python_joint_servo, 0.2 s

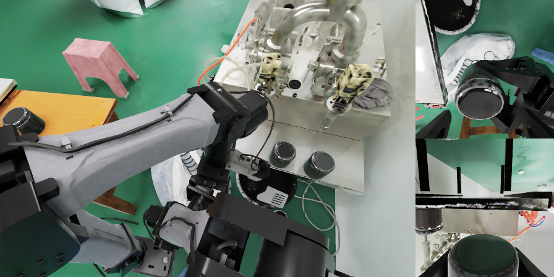R joints 77 124 67 -47 73 -75, 225 42 38, 91 -29 -30, 31 95 -1, 63. L joints -42 97 76 -72 0 54, 219 41 108, -2 5 -100, -99 11 3, 82. Camera 51 -1 582, 47 15 -87, 16 -98 -8
right.servo_j([1.341, 2.164, 1.161, -0.813, 1.268, -1.305])
right.gripper.move(0.063)
left.servo_j([-0.736, 1.684, 1.335, -1.261, -0.006, 0.947])
left.gripper.move(0.082)

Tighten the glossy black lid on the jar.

right.servo_j([1.344, 2.165, 1.152, -0.794, 1.232, -1.322])
right.gripper.move(0.046)
left.servo_j([-0.722, 1.672, 1.370, -1.266, 0.012, 0.236])
left.gripper.move(0.083)
